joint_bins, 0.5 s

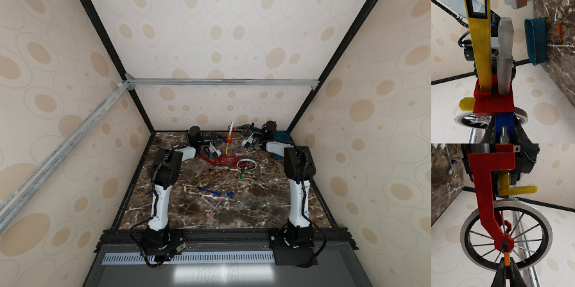R joints 7 134 93 54 -70 -92, 532 -80 241, 21 97 8, -26 -3 96, 6. L joints -18 129 84 46 65 104, 478 -4 210, 13 -99 1, 26 2 -97, 13. Camera -55 63 793, 65 -1 -76, -1 -100 1

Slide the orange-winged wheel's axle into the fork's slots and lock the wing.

128 132 131 129 127 130 0 128 128 128 129 128 128 0
